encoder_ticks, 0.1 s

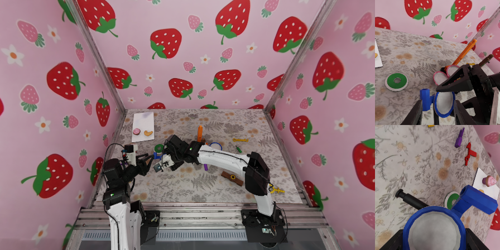R joints 62 117 101 -36 -3 -67, 250 174 146, 25 56 -79, 70 46 54, 69. L joints 20 28 27 -24 51 -5, 229 252 219, 80 -53 -27, -40 -82 42, 39. Camera -118 62 886, 63 0 -78, -1 -100 -1
2757,3382,3194,1638,2017,1290,69,2281,2371,2356,1775,2625,1986,39

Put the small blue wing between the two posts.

2762,3351,3210,1617,2031,1277,28,2271,2351,2329,1836,2610,1928,39
